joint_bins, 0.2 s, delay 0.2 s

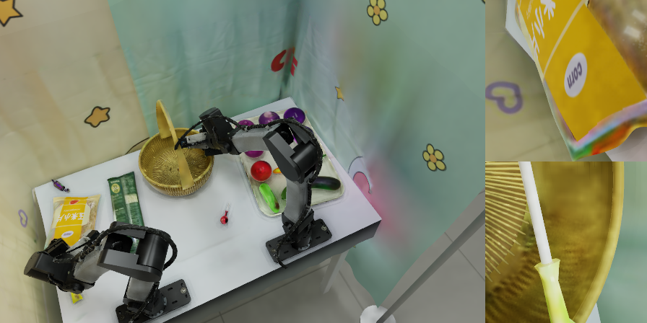R joints 20 96 53 0 5 -63, 425 -92 108, 72 17 -67, 69 -23 69, 23. L joints 58 72 20 8 38 111, 238 418 81, 82 16 -55, -50 -26 -83, 60. Camera -417 143 1164, 54 -24 -81, -42 -91 -1

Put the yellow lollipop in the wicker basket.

129 132 129 132 127 124 48 128 128 128 128 128 128 165
